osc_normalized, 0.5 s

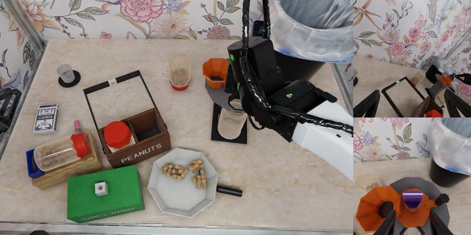R 406 -146 258, 85 -10 -51, -12 -99 0, 48. L 323 392 261, 86 -51 7, -46 -70 55, 92. Camera 3 -1 710, 51 3 -86, 3 -100 -2

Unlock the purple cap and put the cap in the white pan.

[0.100, -0.010, -0.054, 0.004, 0.010, -0.014, -0.01, 0.000, 0.000, 0.000, 0.000, 0.000, 0.000, -0.92]
